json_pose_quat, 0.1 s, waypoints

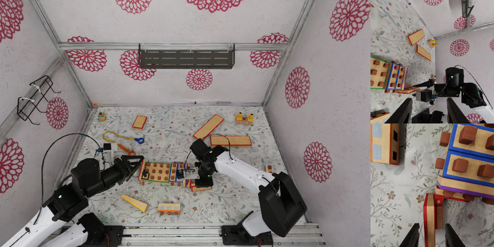R 194 -108 85, -2 27 -96, 99 10 0, 35. L 200 114 268, 66 -69 -32, 0 -42 91, 45. Camera -130 -65 890, 63 1 -77, 0 -100 -1
{"right": {"position": [0.194, -0.108, 0.085], "rotation": [0.101, -0.664, -0.735, -0.094], "gripper": 0.035}, "left": {"position": [0.200, 0.114, 0.268], "rotation": [0.505, 0.789, 0.187, 0.296], "gripper": 0.045}}

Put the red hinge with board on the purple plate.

{"right": {"position": [0.195, -0.108, 0.118], "rotation": [0.113, -0.689, -0.708, -0.102], "gripper": 0.036}, "left": {"position": [0.199, 0.115, 0.268], "rotation": [0.502, 0.793, 0.187, 0.291], "gripper": 0.046}}
